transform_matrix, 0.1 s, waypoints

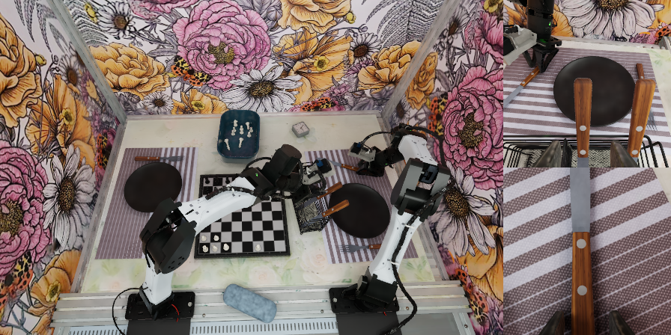R 458 -400 17, 19 43 -88, 93 -37 1, 36. L 287 -177 200, 11 -86 -50, -99 -13 1, 37. Camera -92 38 927, 53 -2 -85, -3 -100 0
right matrix: 0.323 0.928 0.188 0.458 0.821 -0.373 0.433 -0.400 0.471 0.014 -0.882 0.017; gripper: 0.036
left matrix: 0.072 -0.992 0.108 0.287 -0.493 -0.129 -0.860 -0.177 0.867 0.009 -0.499 0.200; gripper: 0.037

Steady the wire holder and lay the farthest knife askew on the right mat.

right matrix: 0.332 0.931 0.152 0.451 0.825 -0.365 0.432 -0.400 0.457 -0.018 -0.889 0.048; gripper: 0.037
left matrix: 0.075 -0.992 0.104 0.288 -0.499 -0.127 -0.857 -0.177 0.864 0.012 -0.504 0.200; gripper: 0.038
